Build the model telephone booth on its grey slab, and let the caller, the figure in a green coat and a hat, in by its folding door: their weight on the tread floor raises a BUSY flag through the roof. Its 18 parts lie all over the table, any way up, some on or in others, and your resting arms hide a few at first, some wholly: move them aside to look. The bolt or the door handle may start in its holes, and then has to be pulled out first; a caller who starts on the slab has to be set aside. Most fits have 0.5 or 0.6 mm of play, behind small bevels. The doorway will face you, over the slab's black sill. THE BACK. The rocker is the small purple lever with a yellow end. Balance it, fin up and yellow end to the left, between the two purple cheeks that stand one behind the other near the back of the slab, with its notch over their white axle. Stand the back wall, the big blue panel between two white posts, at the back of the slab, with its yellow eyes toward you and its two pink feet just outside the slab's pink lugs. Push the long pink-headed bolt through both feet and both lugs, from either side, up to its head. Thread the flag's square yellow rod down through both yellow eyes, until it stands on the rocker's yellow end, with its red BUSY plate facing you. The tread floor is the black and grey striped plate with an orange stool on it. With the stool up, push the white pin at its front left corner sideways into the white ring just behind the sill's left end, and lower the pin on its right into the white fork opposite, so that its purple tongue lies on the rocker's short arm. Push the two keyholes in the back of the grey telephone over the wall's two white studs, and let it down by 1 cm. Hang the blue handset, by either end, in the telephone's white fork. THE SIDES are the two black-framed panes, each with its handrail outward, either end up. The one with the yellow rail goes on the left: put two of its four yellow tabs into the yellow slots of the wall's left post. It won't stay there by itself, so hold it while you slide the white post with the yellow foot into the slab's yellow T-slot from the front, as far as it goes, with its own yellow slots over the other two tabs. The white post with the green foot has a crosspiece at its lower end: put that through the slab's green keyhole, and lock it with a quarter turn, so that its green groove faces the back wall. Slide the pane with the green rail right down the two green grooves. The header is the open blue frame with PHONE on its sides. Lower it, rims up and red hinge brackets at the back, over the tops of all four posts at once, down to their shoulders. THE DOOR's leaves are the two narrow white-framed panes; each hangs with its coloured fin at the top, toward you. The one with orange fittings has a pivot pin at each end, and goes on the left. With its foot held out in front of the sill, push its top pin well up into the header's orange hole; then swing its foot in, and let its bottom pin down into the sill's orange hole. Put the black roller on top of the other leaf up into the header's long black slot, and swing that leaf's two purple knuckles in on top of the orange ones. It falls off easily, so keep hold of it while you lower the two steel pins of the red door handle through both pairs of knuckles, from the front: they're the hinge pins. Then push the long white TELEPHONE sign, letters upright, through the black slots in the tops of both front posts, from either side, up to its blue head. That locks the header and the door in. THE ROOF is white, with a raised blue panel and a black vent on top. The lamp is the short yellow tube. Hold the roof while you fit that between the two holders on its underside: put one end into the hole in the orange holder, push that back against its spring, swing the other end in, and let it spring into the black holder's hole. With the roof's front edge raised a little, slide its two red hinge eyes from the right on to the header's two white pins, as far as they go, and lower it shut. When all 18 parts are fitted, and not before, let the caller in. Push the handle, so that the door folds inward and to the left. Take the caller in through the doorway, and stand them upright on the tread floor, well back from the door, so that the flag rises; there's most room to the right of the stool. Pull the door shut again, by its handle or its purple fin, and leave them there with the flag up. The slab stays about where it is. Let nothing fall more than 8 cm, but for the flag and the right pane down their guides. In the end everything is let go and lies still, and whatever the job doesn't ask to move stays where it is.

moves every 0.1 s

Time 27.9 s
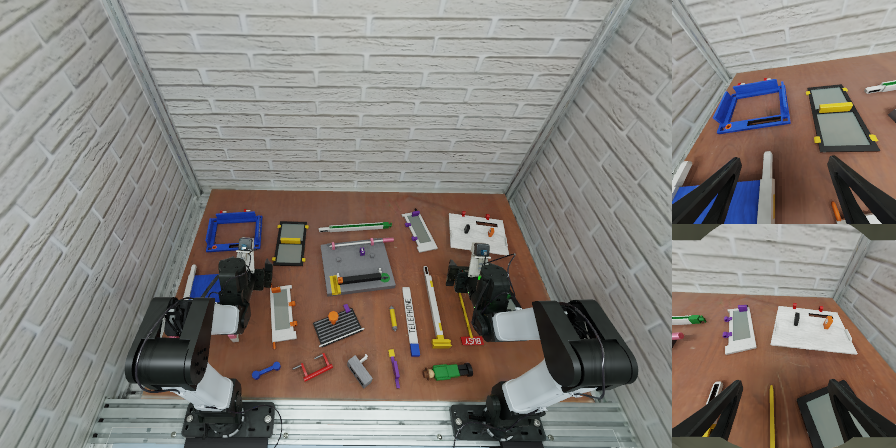C551 R599703381510540591599491492089 L441704382492544590599514502089

R500505490492500500500 L500503490492500500500
R501509481483500499500 L500507480484500500500
R501489478483500499500 L500486478484500500500
R501468481486500499500 L499463482488500500500
R500455483488501501500 L499448484490498498500
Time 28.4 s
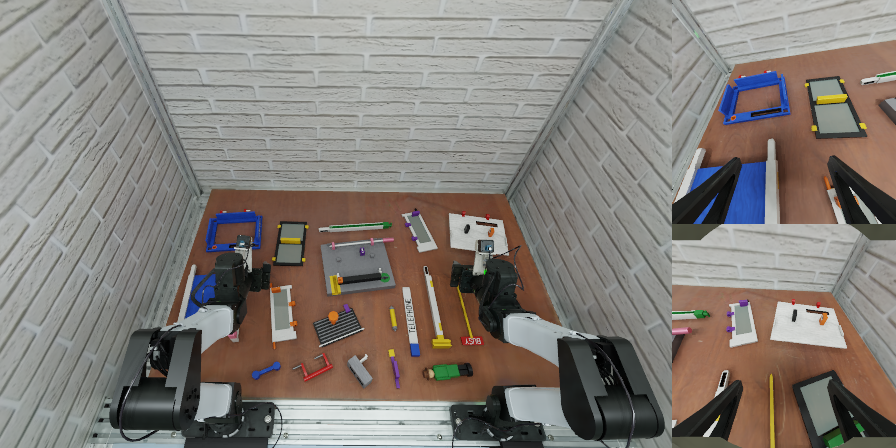C551 R599694377511548587599491493089 L441697377492553585599514500089

R500455481486503502500 L500447482489496497500
R487466474478503505500 L513458474481494493500
R475475469471503507500 L525466468474492490500
R468474460468502506500 L533467459472493491500
R471471451469503504500 L529464451473493493500
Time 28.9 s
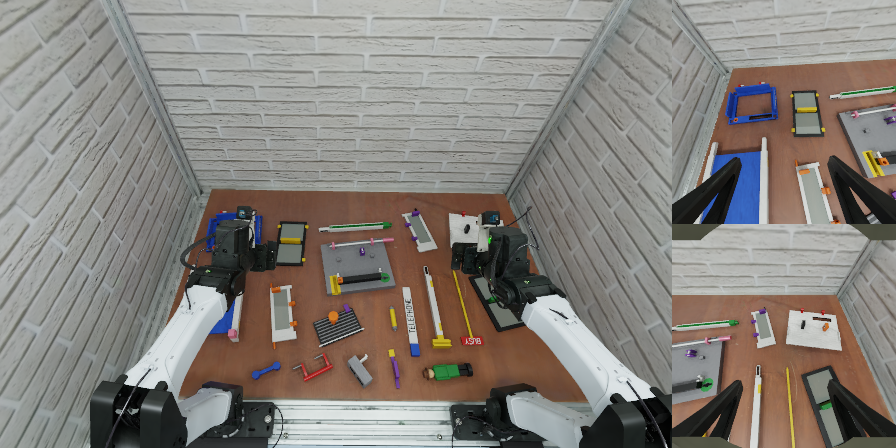C551 R589671373504562579600497497089 L452672372497565576600505500089

R479470442471503501500 L519465442475493497500
R486471436473503499500 L512463437477493499500
R494472435476503498500 L506464436480493501500
R499471436479503497500 L501462436484494501500
R504474444484503496500 L496467443487495502500
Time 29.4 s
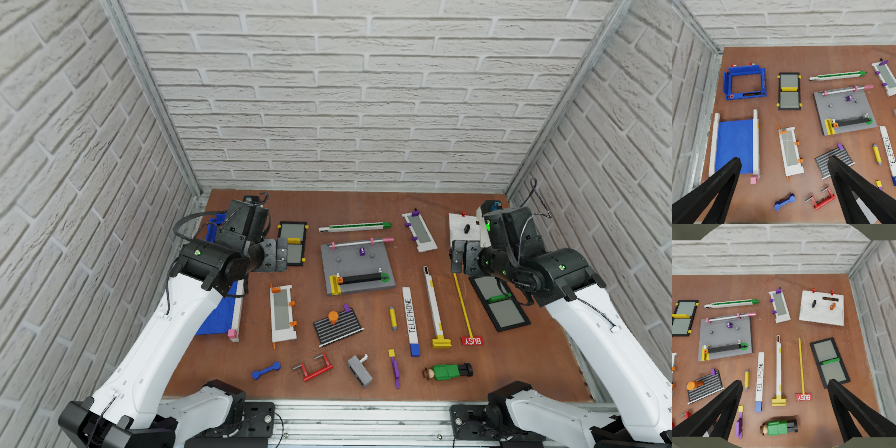C551 R580652355499577564600500501089 L461654355500578563600501500089

R506477451487502496500 L494470449490496502500
R506480466493501497500 L495473463496497501500
R503479478498501498500 L497473475501499500500
R503487488 L495482484
R504494493 L494488490
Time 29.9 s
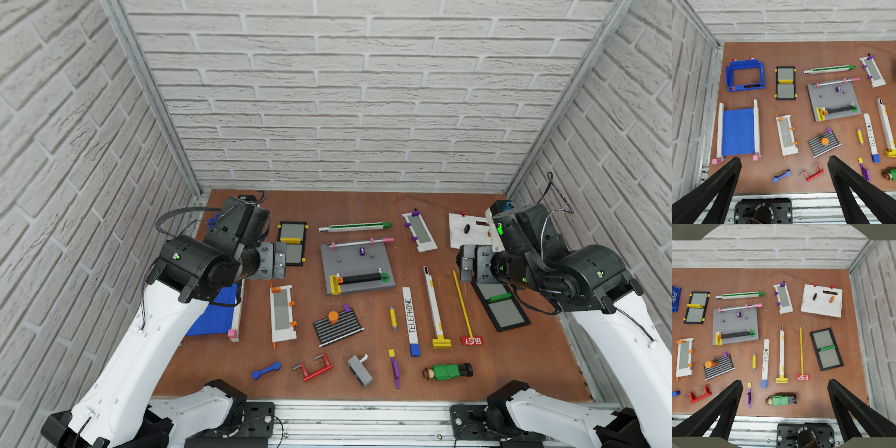C551 R579643345498579561600501503089 L463644346501580560600499499089

R506500496498502498500 L493493492
R505500497499502498500 L494495494
R504499498 L494494495
R504498498 L495494495
R504498498 L495494496
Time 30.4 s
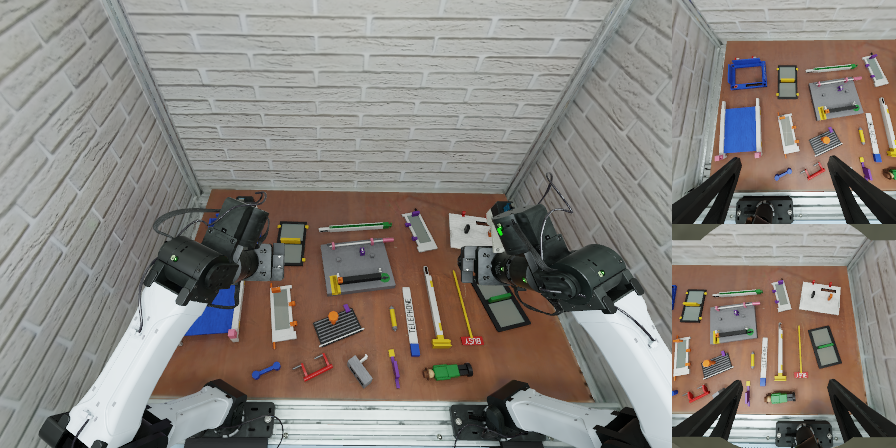C551 R579643345499580560600500502089 L462644345500580560600500500089

R503498499 L496495497
R502499499 L498497499
hold
hold
hold
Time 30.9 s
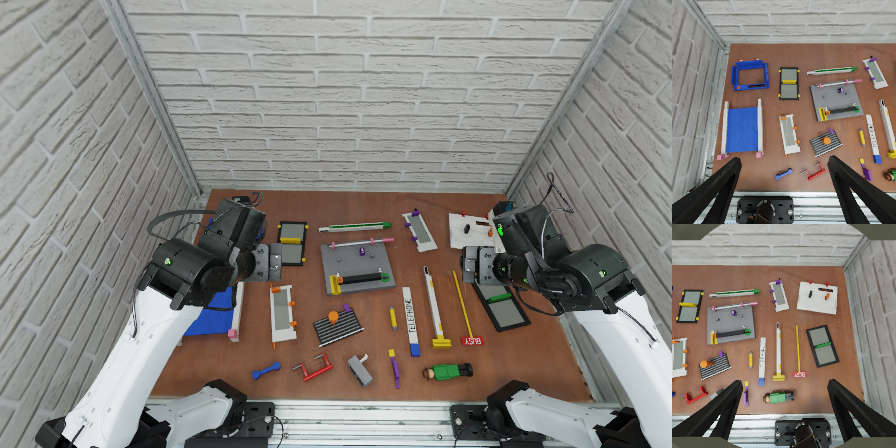C551 R580643344501580560600499501089 L461642344499579561600500501089

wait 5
R494499508501493496500 L489506504498498500500
R490499516501487492500 L478511507497497500500
R485502524501483489460 L467516508496496500500
R482504529500480488460 L465521507496497500500
R482505528500481489466 L469519506497500499500
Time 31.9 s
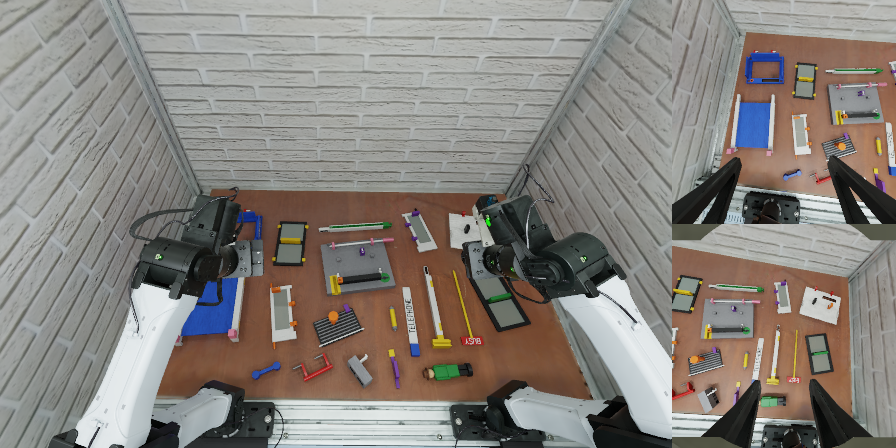C551 R577644350501581559598489514047 L449647346491582556599502512089

R479506532500479488486 L470516504499501498500
R477509536500476488493 L470515504500502497500
R475513540500474487500 L474513502501503497500
R475515541499474486500 L480511502502504498500
R476516541499474487500 L493506502503506498500
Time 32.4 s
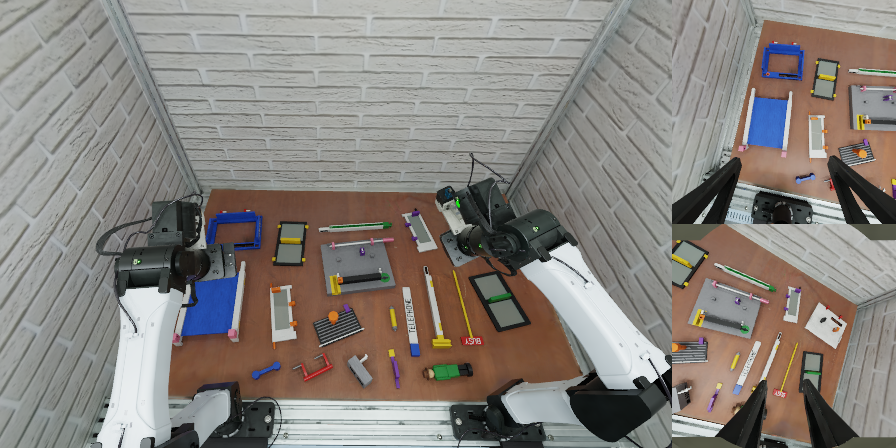C551 R569649363499583556588474540037 L435653346488584553598501519089

R477516541500474487500 L501503503503506499500
R478519540500473487500 L505501503503506499500
R479521539500473487500 L504501502502504499500
R479523539500473488500 L504501501502503498500
R479525539500473488500 L504502501502503498500
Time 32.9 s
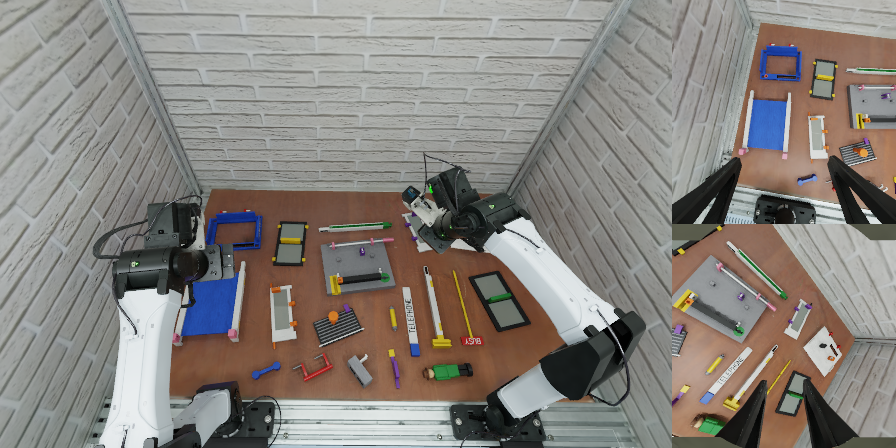C551 R561658377498585553566462564037 L435653347491583555599501516089

R485517529500480492500 L503501501501502499500
R486518528500480492500
R486520529500479492500
R488517525500482494500
R487525526499481493500
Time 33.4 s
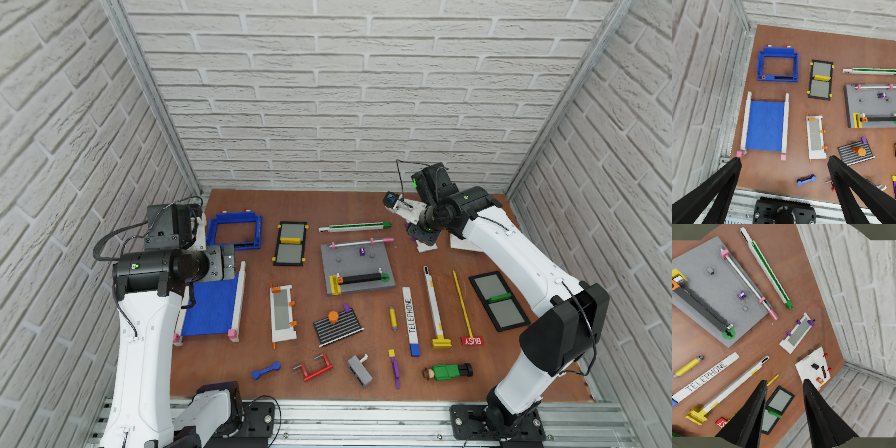C551 R556666386496586551545456577037 L435653347492583556599500514089

R486528527499479492500
R489521524500483494500
R488526525499481493500
R488529526499479492500
R490524523499482494500
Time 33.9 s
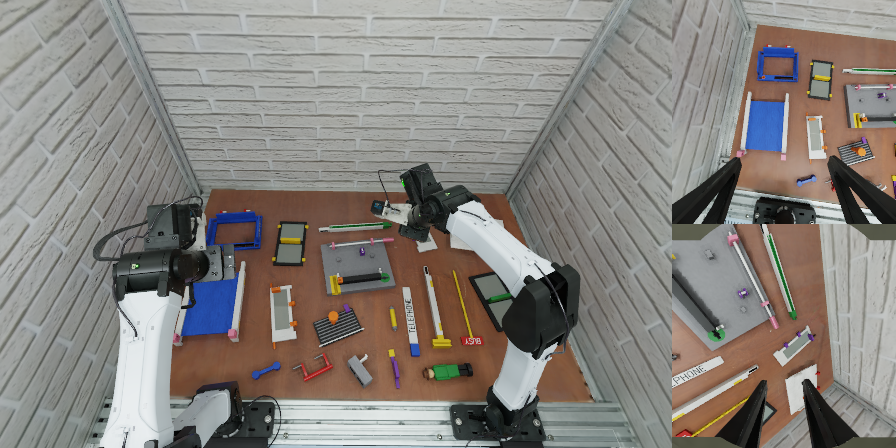C551 R552675395495587549523453585037 L435653347492583556599500514089

R490530523498481494500
R490533523498480493500
R492527520499483495500
R492531519498484495500
R493533518498483495500
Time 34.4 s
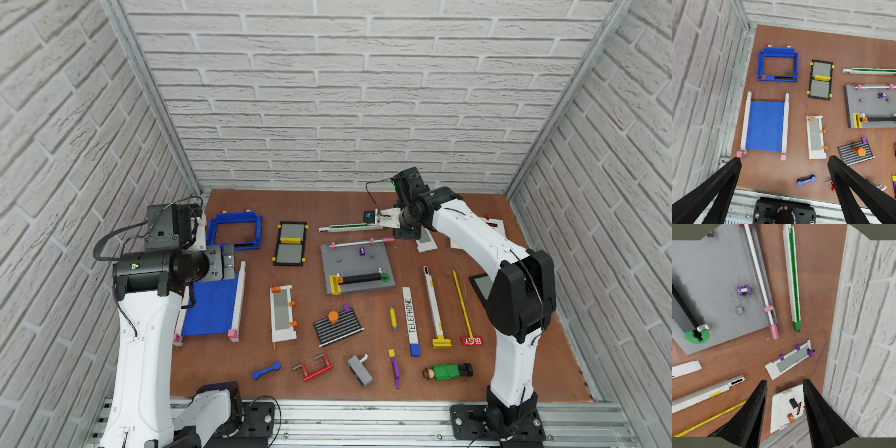C551 R548685401494588547503453588037 L435653347492583556599500514089

R492533520498484495500
R493535519498484495500
R494533518499487497500
R495530515499490499500
R497526514499492500500
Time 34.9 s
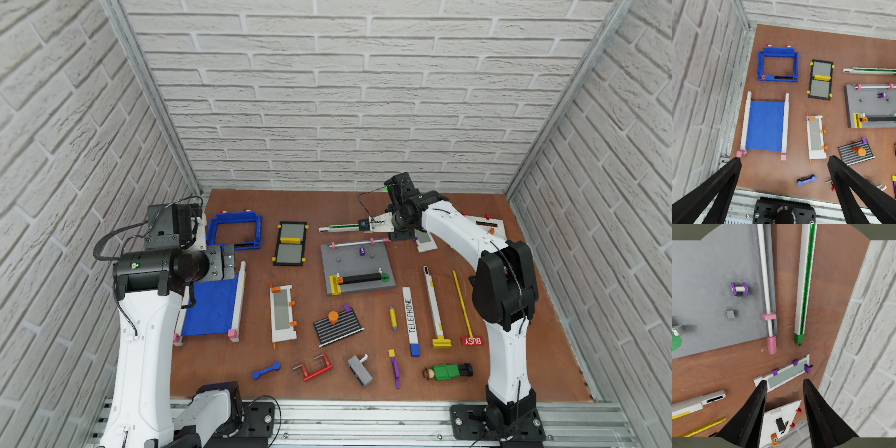C551 R546695407493589545488454588037 L435653347492583556599500514089

R498524511499494501500
R499522507498496501500
R500520504497497501500
R502521501496498501500
R502524499495499501500
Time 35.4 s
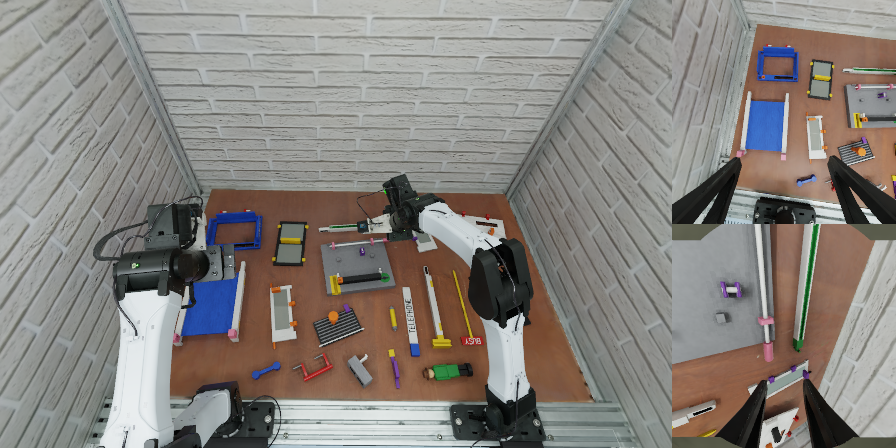C551 R545698409493588546485453587037 L435653347492583556599500514089

R503525499495499501500
R504526498494499500500
R504526497494499500500
R505524496494499500500
R504521496495499501500
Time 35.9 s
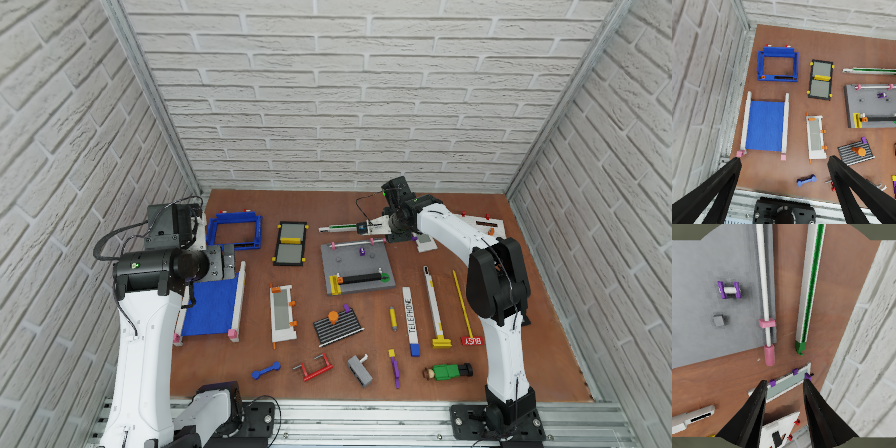C551 R545700410493589545485454588037 L435653347492583556599500514089

R504519496495499501500
R505519496495499501500
R504518496495499501500
R504518496495499501500
R504516496495499500500
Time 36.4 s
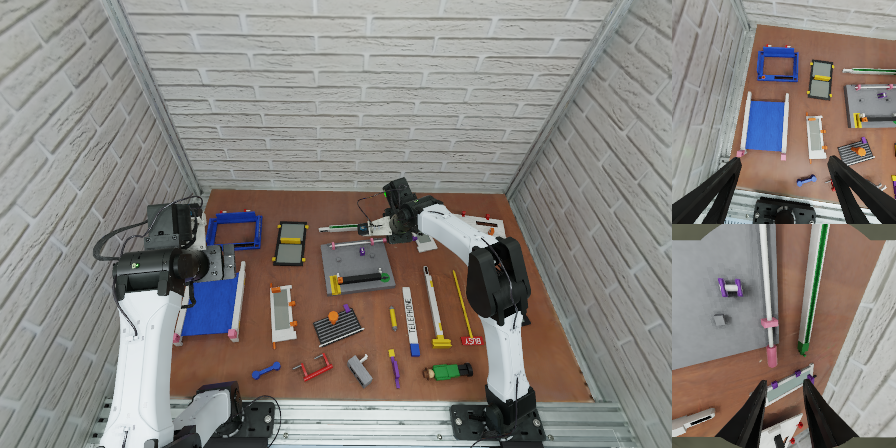C551 R546703410492590544486456588037 L435653347492583556599500514089

R502512497496499500500
R500506498
R499502498
hold
hold
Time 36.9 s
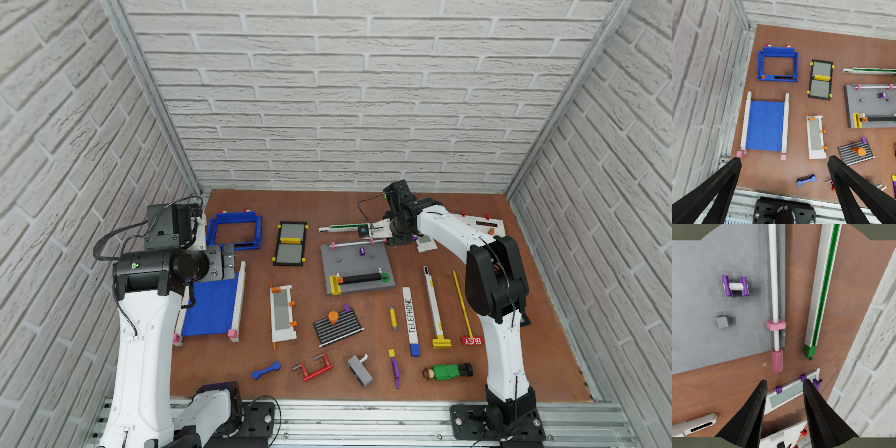C551 R546705409492591541485458589037 L435653347492583556599500514089

hold
R501507501
R500514502
R500515502
R500517504
R499514506
R498511507
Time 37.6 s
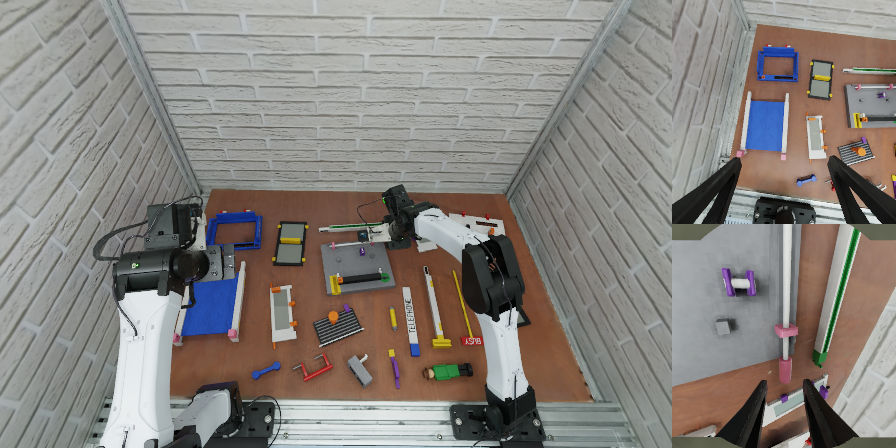C551 R546711409492592540485460590037 L435653347492583556599500514089

R499510506
R499509506
R499507506
R499507507
R499508506
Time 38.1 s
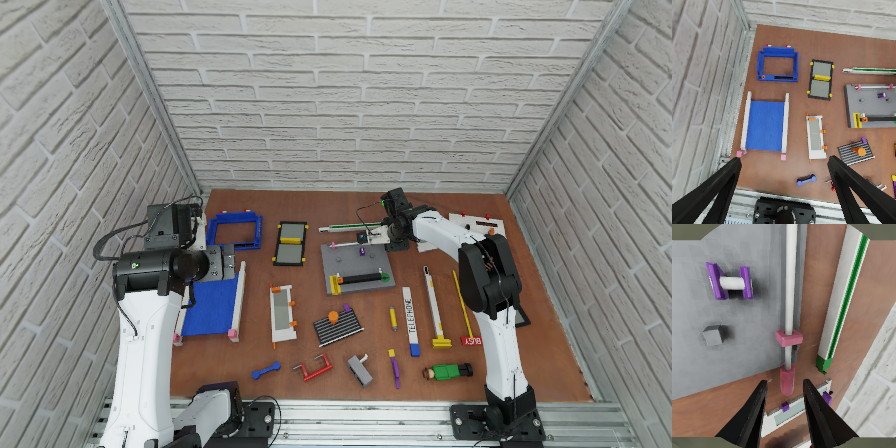C551 R545714410492591540485459590037 L435653347492583556599500514089

R500508506
R500505505
R500503504
R500501504
R500501503
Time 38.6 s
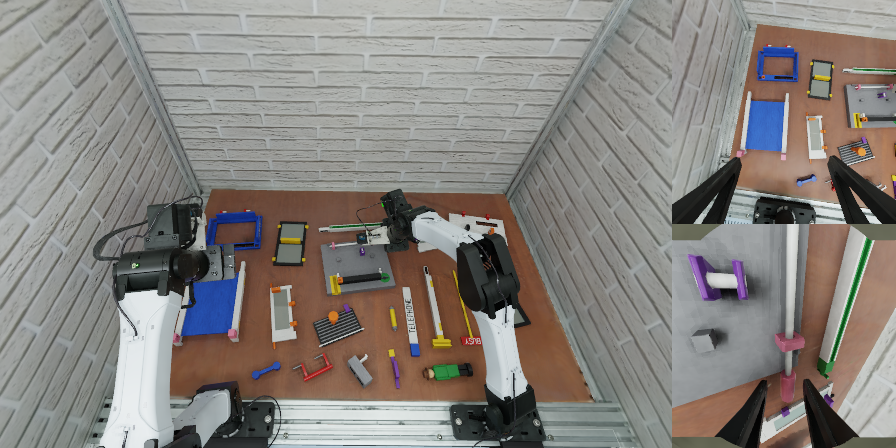C551 R545716410492591540485459590037 L435653347492583556599500514089

R500501503
R500501503
R500501502500500500469
R500501501500500500469
R500500501500500500486
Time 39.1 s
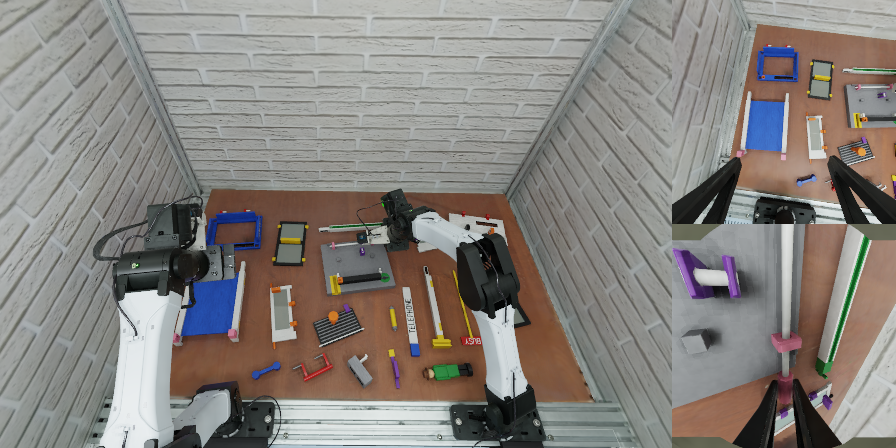C551 R545716411492591541485458590014 L435653347492583556599500514089

R500500500499500500492
R499500500499500500492
R500500500499500500492
hold
hold
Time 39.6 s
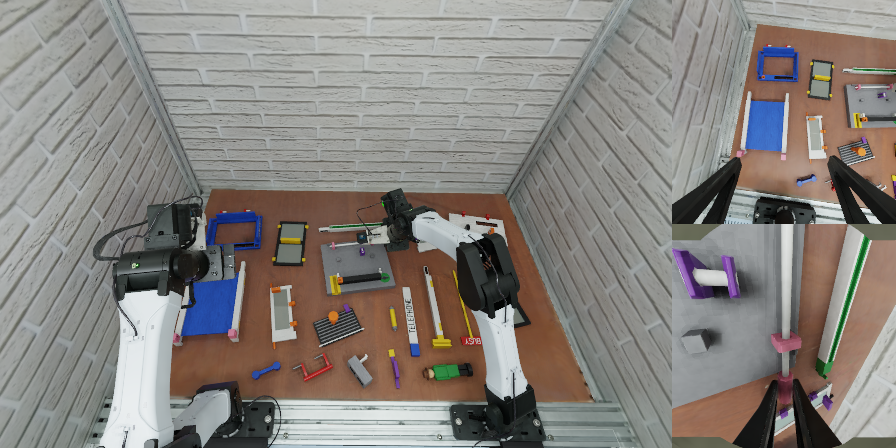C551 R545716411492591541485459590014 L435653347492583556599500514089

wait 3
R503500500
R507500501
R511501501
R514501502
R517501502
R521501503
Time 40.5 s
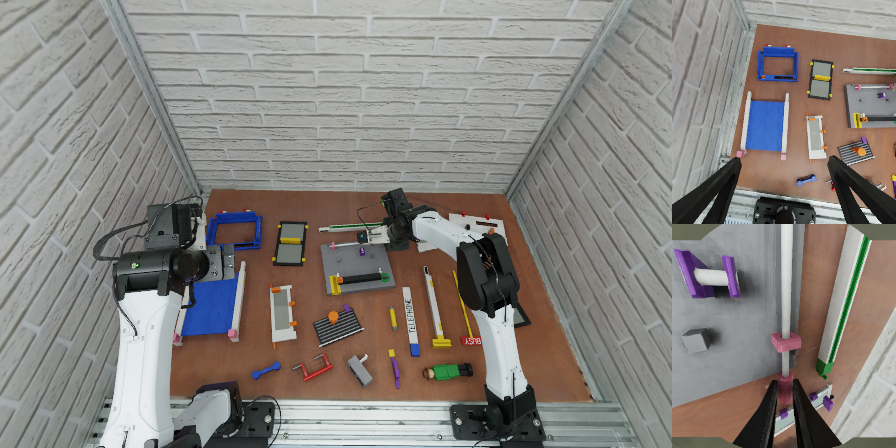C551 R545716411491591540485459590014 L435653347492583556599500514089

R524501503
R528501504
R531501504501501497490
R534501505501501496490
R538501505502502495490
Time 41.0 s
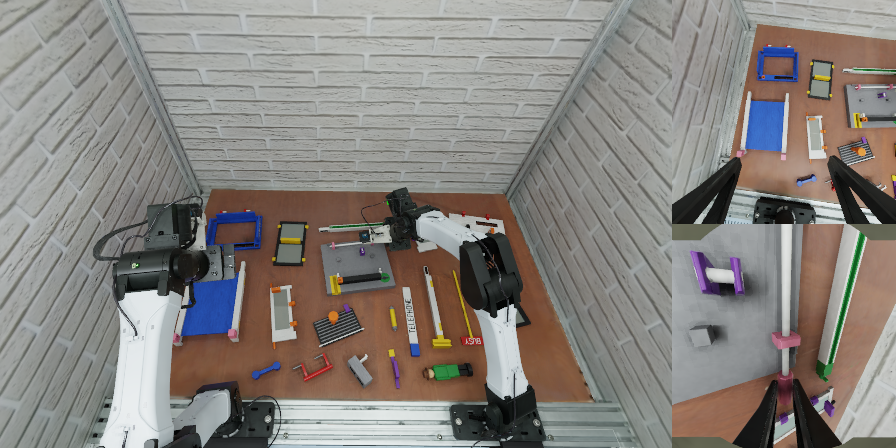C551 R545716411485591539485459590014 L435653347492583556599500514089

R542502506502503493490
R548502507502503492490
R554502508501504491490
R560502509501504490490
R564502509502505490490
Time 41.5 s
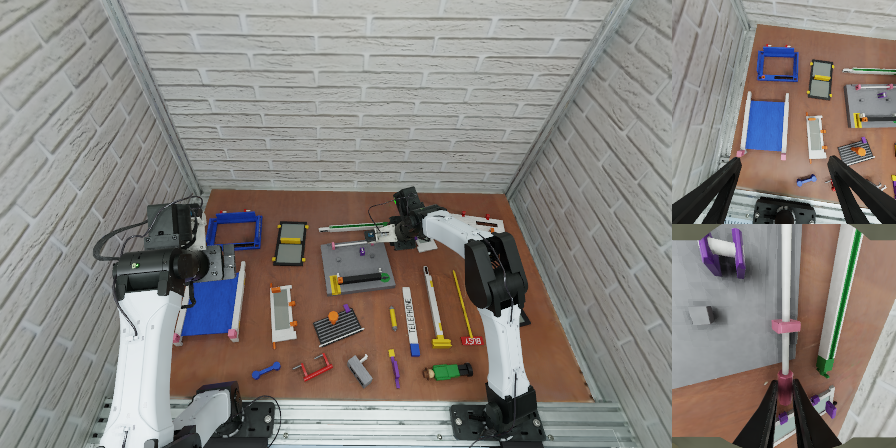C551 R550716412481591538484460590014 L435653347492583556599500514089

R564502509502505489490
R553499507503505490490
R539495505503502491490
R532494504503501493490
R532493503503501493490
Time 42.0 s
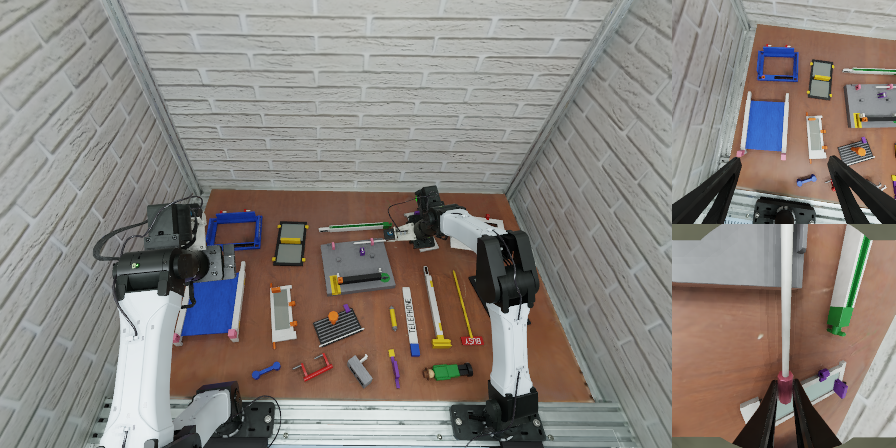C551 R565718415486591538485460591014 L435653347492583556599500514089

R534494503503502494490
R533493502503502494490
R533493502503502494490
R531491502503501494490
R528490502503501494490
